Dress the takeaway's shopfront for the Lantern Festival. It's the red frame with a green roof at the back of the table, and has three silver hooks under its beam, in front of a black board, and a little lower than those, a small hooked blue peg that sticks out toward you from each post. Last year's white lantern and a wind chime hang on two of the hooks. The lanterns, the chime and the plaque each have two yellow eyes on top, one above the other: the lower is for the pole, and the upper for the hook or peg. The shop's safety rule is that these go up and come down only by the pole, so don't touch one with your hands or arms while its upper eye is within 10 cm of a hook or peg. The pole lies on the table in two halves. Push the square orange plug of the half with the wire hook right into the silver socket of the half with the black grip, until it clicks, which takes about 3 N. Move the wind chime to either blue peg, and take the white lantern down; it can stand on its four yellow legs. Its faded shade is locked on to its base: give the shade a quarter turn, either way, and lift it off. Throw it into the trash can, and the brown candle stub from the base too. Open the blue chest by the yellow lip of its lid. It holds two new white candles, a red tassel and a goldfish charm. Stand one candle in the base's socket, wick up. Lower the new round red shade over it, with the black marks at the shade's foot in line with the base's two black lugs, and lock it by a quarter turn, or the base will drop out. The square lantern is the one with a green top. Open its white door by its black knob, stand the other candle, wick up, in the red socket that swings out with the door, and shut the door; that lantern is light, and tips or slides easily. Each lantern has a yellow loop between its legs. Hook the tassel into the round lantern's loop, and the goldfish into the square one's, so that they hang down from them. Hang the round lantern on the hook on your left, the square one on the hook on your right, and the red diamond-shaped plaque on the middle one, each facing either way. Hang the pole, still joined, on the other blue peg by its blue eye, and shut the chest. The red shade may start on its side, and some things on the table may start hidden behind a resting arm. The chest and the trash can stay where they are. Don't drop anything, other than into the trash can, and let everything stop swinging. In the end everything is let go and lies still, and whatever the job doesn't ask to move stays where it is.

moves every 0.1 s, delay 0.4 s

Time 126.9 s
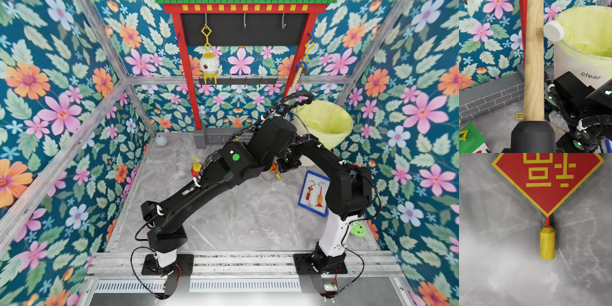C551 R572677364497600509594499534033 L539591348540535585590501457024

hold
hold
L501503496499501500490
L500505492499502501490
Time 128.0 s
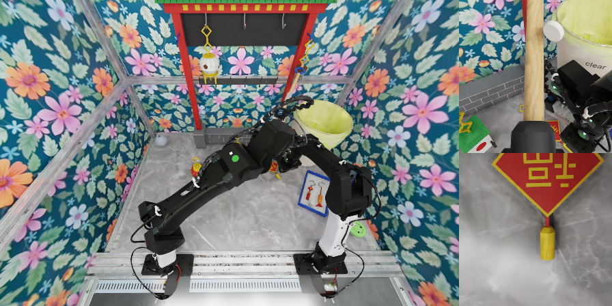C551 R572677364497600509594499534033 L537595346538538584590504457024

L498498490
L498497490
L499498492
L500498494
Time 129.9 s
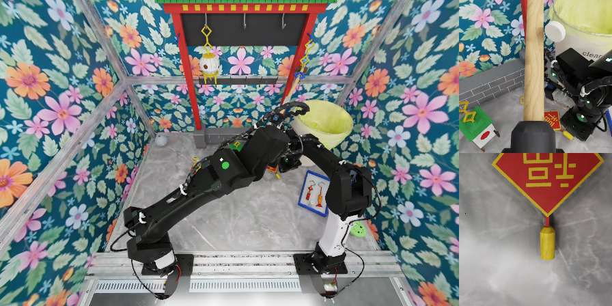C551 R572677364497599510594499534033 L533594341540539583589505455024

R496510511511499503500 L493502493
R497503507509499503500 L499507500
R498504499505500502500 L502510503498499503490
R498501498503500502500 L503510502498500503490
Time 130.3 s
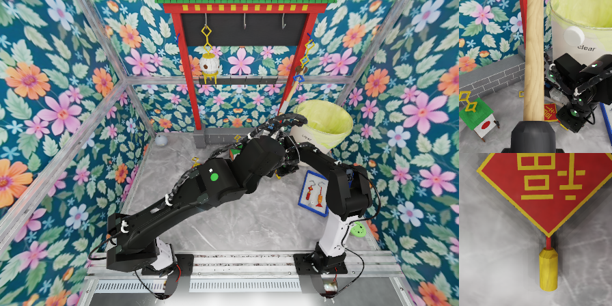C551 R572688365496599514594498535033 L529593332542538583589503454024

R498497501503500502500 L503510502498500503490
R495498505504499502500 L503510502498500503490
R494501506504499502500 L503510502499500503490
R493503506504499502500 L503509502499500503490
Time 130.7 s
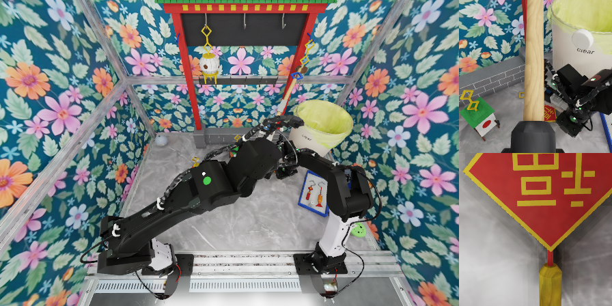C551 R572693365496598519594498535033 L527591330542537583589502454024

R494504504503499502500 L503508502
R495506502 L503505502
R496509500 L501503501
R496512498499499501500
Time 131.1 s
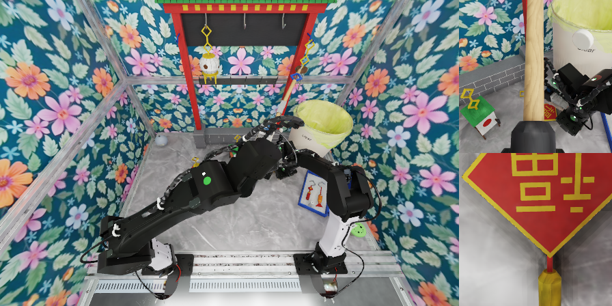C551 R572693366495598521594497535033 L527592330541537583589502454024

R496513498
R496512498
R496512498
R497511497
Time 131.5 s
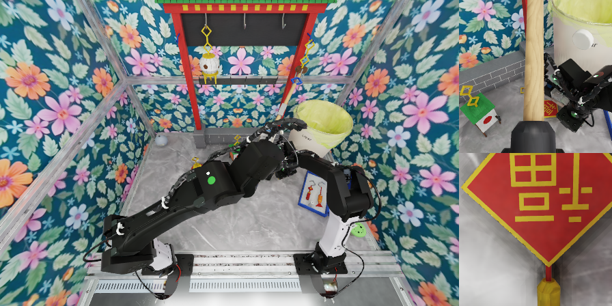C551 R572694367495597523594497535033 L528594331541539583589504454024

R497510497 L500498500
R496509497 L500498500
R497509497 L500497500
R497508497 L500497500
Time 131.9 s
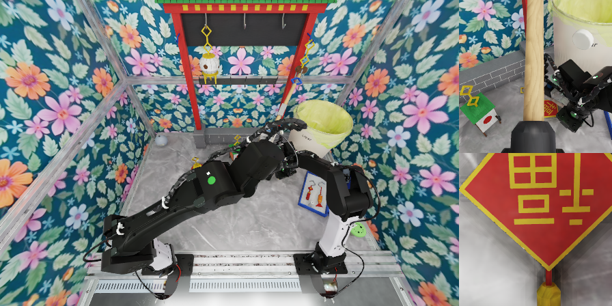C551 R572695367495597523594497535033 L528594331541539583589504454024

R497505497 L500497500
R497502499 L500497500
R498500500 L500498500
L500497500
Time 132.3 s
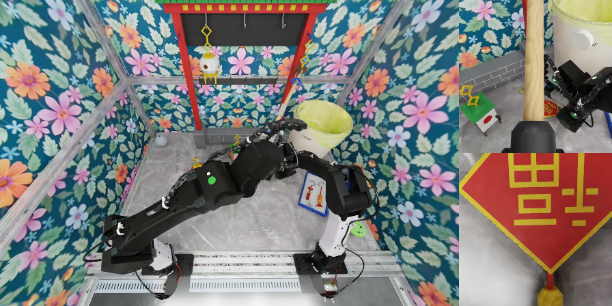C551 R572696367494597522594497535033 L528594331541539583589504454024

L500498500
L500498500
R500500500500500500466 L500498499
R500500500500500500466 L500498499
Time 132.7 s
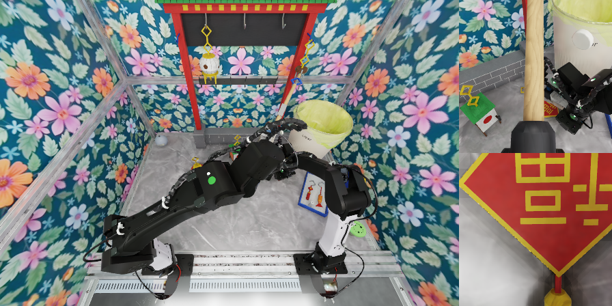C551 R571697366494597522594498535033 L528594331541539583589504454024

R500499500500500500486 L500498500
R500500500500500500486 L500498500
R500500500500500500486 L500498500
L500498500
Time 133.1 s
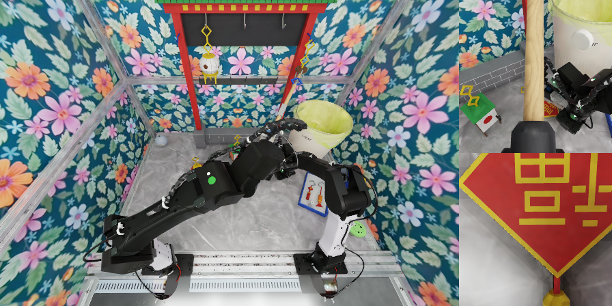C551 R571697366493597522594498535014 L528594331541539583589504454024

L500498500
L500498500
L500498500
L500498500
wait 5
R501491497499501500490 L495501497500499497490
R502483495498501499490 L491501494501499495490
R497462506505503501490 L475513485501498494490
R493442518514505502490 L462522476500498493490
R481422534531508505490 L451531468500498493490
R471407549547511508490 L447532467500497492490
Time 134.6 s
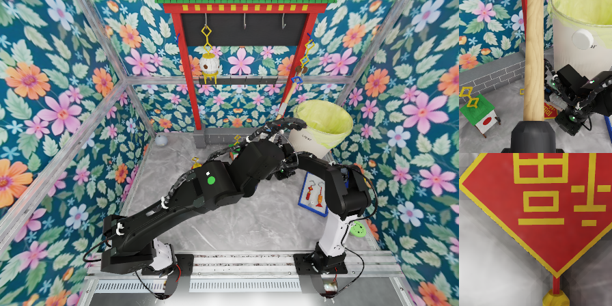C551 R571697366493597522594498535014 L528594331541538583589503454024

R464401553556513510490 L447535468500496493490
R464403552558515511490 L448539469500496494490
R467405550558516512490 L454540474499496496490
R470402548560516513490 L459540478499496498490
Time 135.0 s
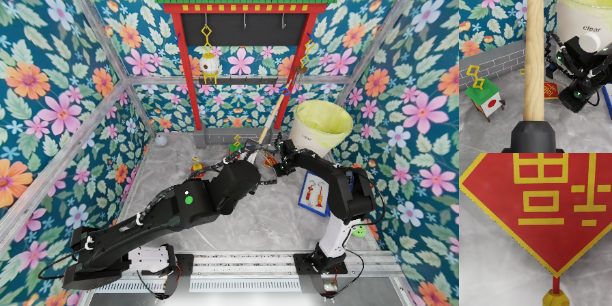C551 R567686370492594533594497533014 L515602322543537582589500454024

R472397543561516514490 L476529498499492501490
R473389539562516516490 L489525514498490505490
R473389536562516517490 L499517523498489507490
R475398532559515516490 L504518525497490509490
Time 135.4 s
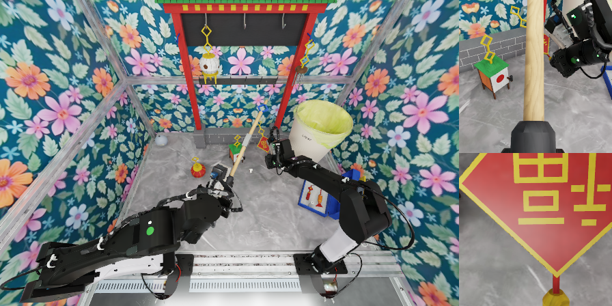C551 R553667380489568573597490524014 L499613311546534582588494453024

R477416528552514513490 L504510515498494506490
R478420524548512513490 L501503508499496502490
R485430518537509512490 L497498502
R491444512527507510490 L496498501
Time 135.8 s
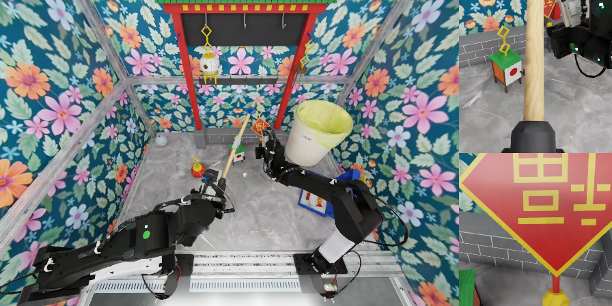C551 R540646391491522597599491511014 L495618313539535585592496460024

R501456504518505508490 L496500501
R505466500512504507490 L496500501
R506474498509503506490 L496500501
R505478499507503505490 L496500501
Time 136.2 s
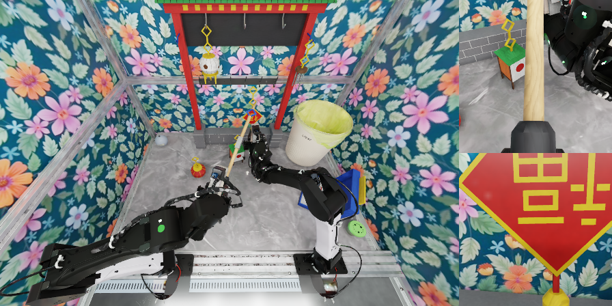C551 R529636400496487599600493503014 L497620316535538586593499463024

R505479499506503505490 L496500501
R504481499506502505490 L497501501
R503483499505502504490 L498502500
R502489499503501503490 L499502500
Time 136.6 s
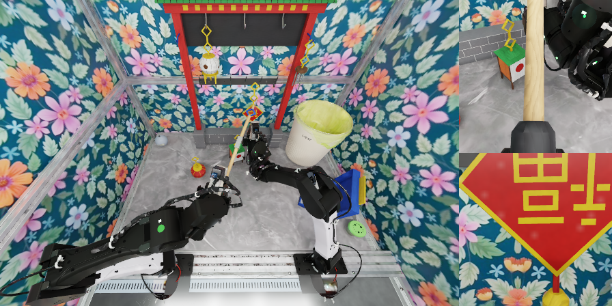C551 R529631401499479598600495500014 L497620316535538586593498463024

R501495500
hold
hold
hold
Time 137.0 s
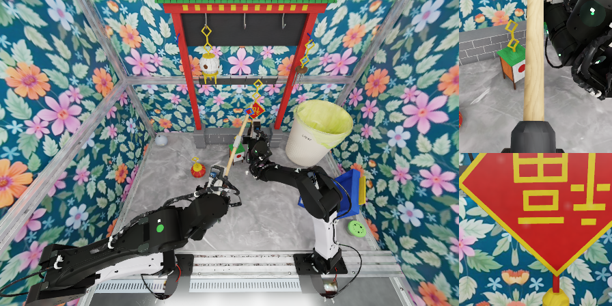C551 R530627401501475597600499498014 L496619316533538586594498465024

hold
hold
L504499502
L508497505
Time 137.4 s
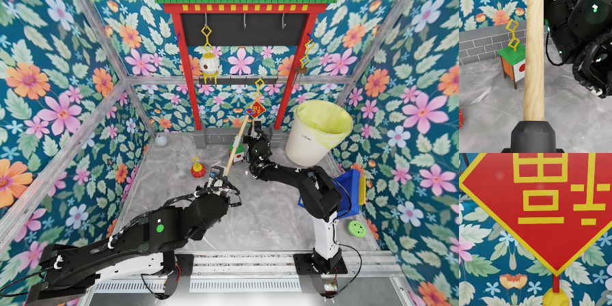C551 R530626401503474597600500497014 L496620316533538586594498465024

L508497505
L507498503
L507498503500500501490
L509496505
L511496508500499501490
L511498510500498502490
L512498511
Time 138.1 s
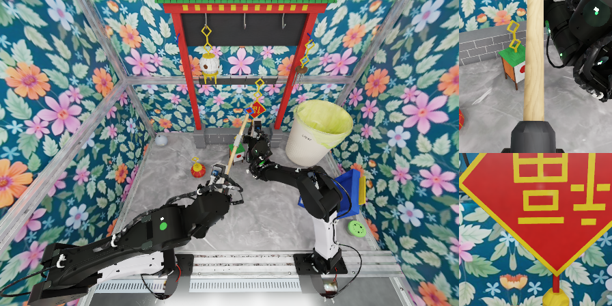C551 R530626401503474597600500497014 L497619317532539587594499466024

L512497511500498502490
L511495510
L512493509
L508495507
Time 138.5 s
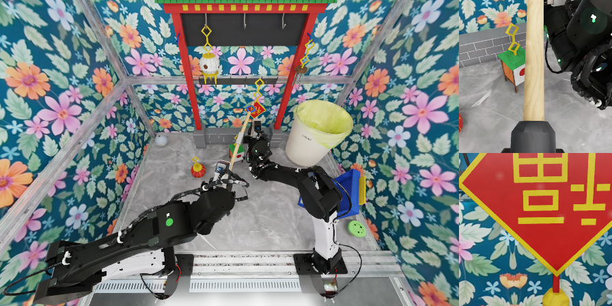C551 R530626401503475597600500497014 L500618320530539587595500467024

L508495507500499500490
L509494507
L511493507
L509494507500499500490
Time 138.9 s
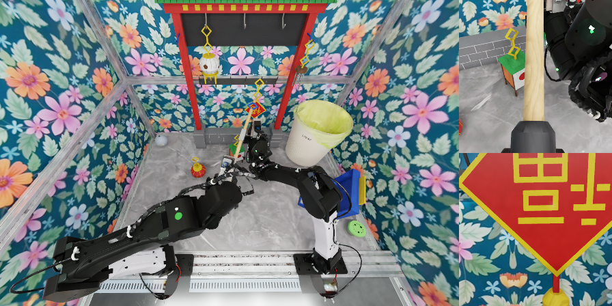C551 R530626401503475597600500497014 L502617323528540587595501469024

L507498505
L504501503
L503502501
L502502501
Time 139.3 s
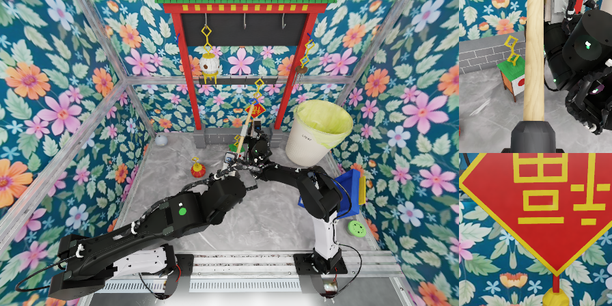C551 R530626401503475597600500497014 L504614325527539588596500471024

L502502501
L502502501
L502502501
L502501501
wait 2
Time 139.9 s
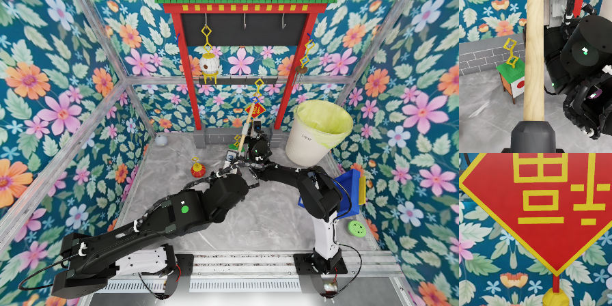C551 R530626401502475597600500497014 L505613325527539588596500471024

hold
hold
hold
R500499499501500500530
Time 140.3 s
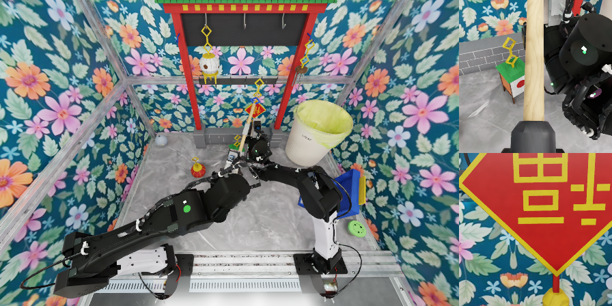C551 R530626401502475597600500497014 L506614326527539588596500471024

R500499499501500500530
R500499499501500500525
hold
hold
hold
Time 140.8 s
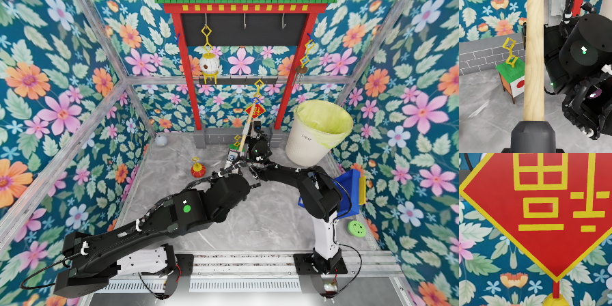C551 R530626401502475597600500498030 L506614326527539588596500471024

hold
hold
R500502500
R500503501
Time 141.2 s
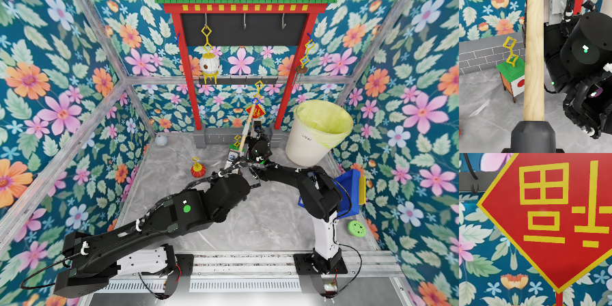C551 R530626400502474597600500498043 L506614326526540588596501471024

R500503501
R500503501
R500503501
R500503501
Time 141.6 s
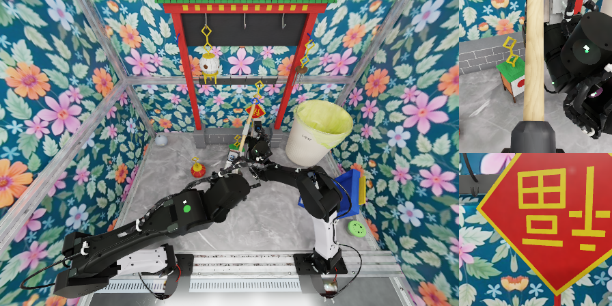C551 R530625400502473596600500498043 L506614326526539588596500471024

R500503501
R500503501
R500503501
R500502501
R500502500
R500502500
R500502500
R501502492
R502503483501501501500
R503512475499501500500
R504513468499501501500
R510524466495501500500
R517530466492502499500
R533533462486506500500
R544533458481510501500
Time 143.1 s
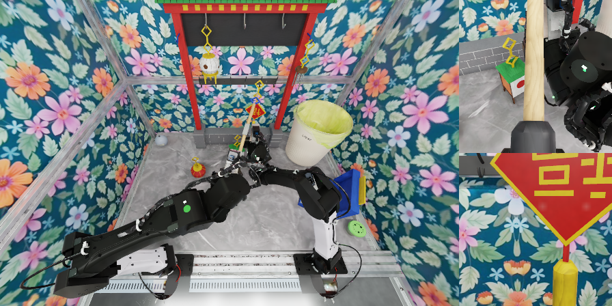C551 R529633397500477597600497499043 L506614326527539588596500471024

R558526453477514503500 L498499500
R566522450475517503500 L496497500500500501490
R570523447473518503495 L493490500500499502490
R571529445471518502495 L490483500500499503490
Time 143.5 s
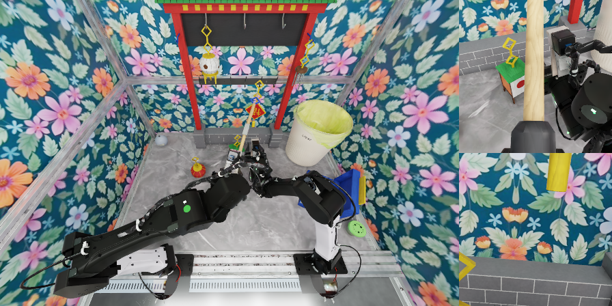C551 R533651386500493600599489500043 L506614326527539588596500471024

R572535443469518501495 L486473501501498504490
R575538440468519499500 L483470502501497505490
R574539438468518499500 L481465503501496507490
R572538436468517499500 L479460504500495507490
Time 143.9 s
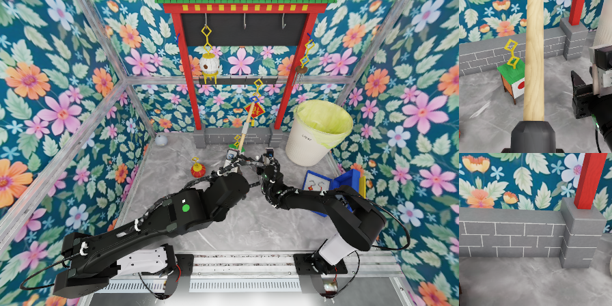C551 R550656370511516598599489491040 L505612326526539588596499472024

R569537436468515499500 L481459506501495507490
R567536436468514499500 L482460506501496506490
R564534436469513500494 L487471510500497507490
R562533436469512500494 L493478514499499506490
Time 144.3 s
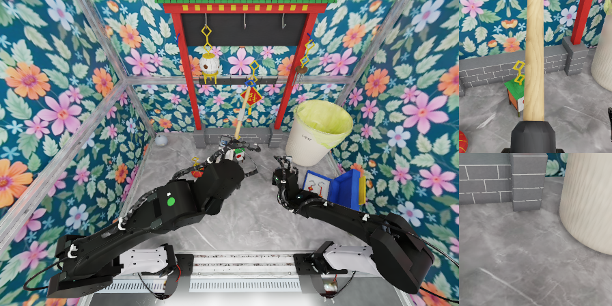C551 R570662356524541588597487479037 L502597327525535590597497474024

R558530440472512501495 L499490518498500507490
R554526445475511501500 L504499520498502506490
R541520457482509500500 L506506515497503506490
R530513469488507499500 L506508511497503505490
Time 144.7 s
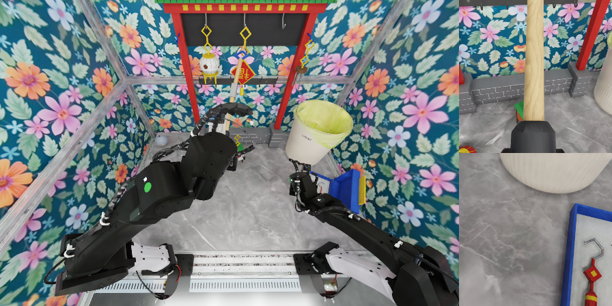C551 R590669341535562570593482469033 L497579331521530593598495480024

R515508480492503499500 L507505505498504504490
R508505486495502499500 L506505501498504503490
R505503489497501499500 L505506499498504503490
R505502490 L505506498498503502490
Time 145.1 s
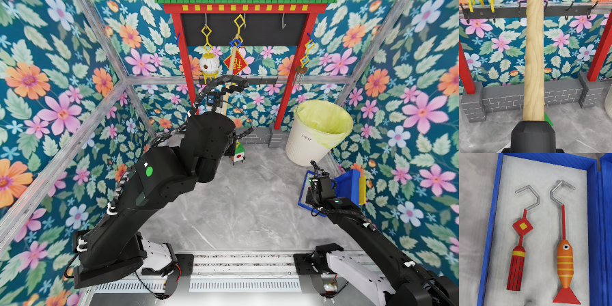C551 R607674328543575550588477460030 L496576338516530594599497484024

R505502491 L505506499498503502490
R505501491 L505506499498503502490
R504501492 L504506499498503502490
R503500494 L503505499498502502490
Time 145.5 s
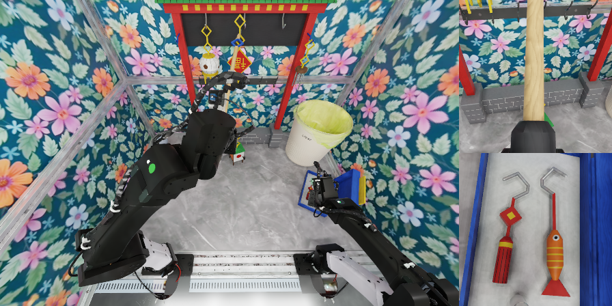C551 R608676326543577547588475460030 L496576339517530594599498483024

R503501496 L502505499
R502500498 L501503500
R502500500
hold
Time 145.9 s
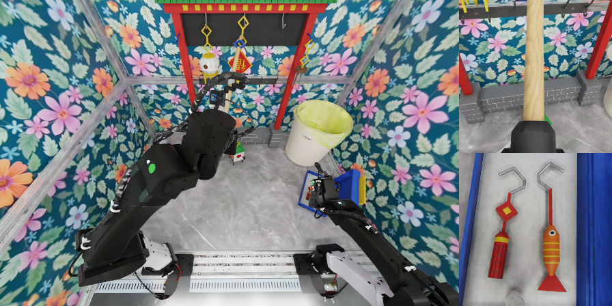C551 R609676325543578546588475460030 L497576338518531593598498481024

hold
hold
L500498500
L499498500
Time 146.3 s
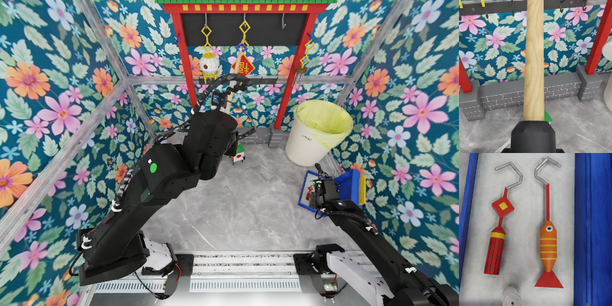C551 R609676324544578545588474460030 L497577338519533593598499481024

hold
hold
hold
L501499503
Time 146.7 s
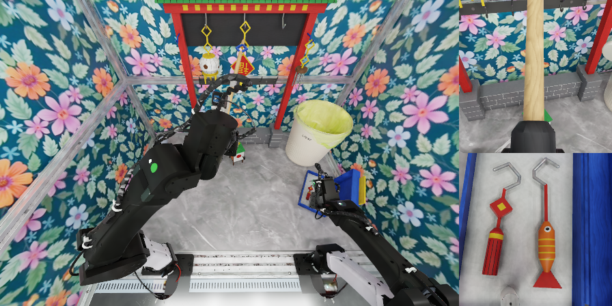C551 R609676324544578545588474460030 L497577338519533593598499481024

L502498506501498500490
L504498510
L505500512
L503500509
L503499508500498500490
L504497507
L503498507
L502502508500498500490
